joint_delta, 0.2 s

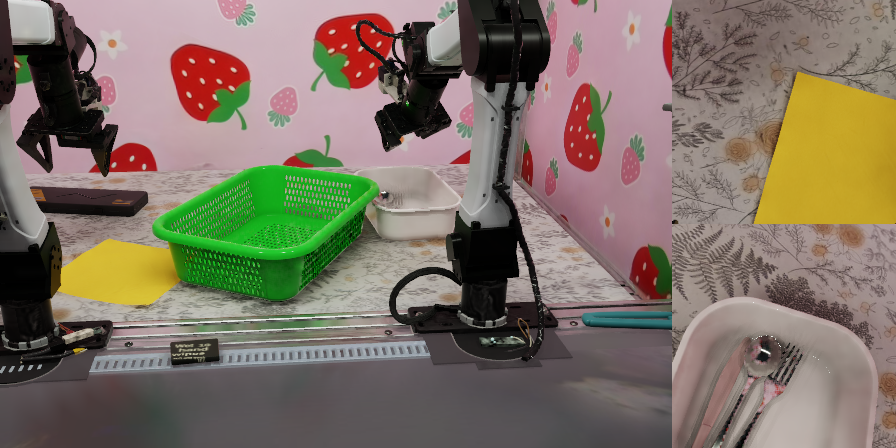R joints 5 86 63 -24 0 -18, 411 -267 156, 67 7 -74, 32 -93 21, 76. L joints -3 72 64 -62 0 8, 270 289 163, 33 -2 -94, -19 -98 -5, 90. Camera -891 -11 514, 92 -9 -37, -10 -100 0

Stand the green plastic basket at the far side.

R508575624346407425494 L490512541383517526496
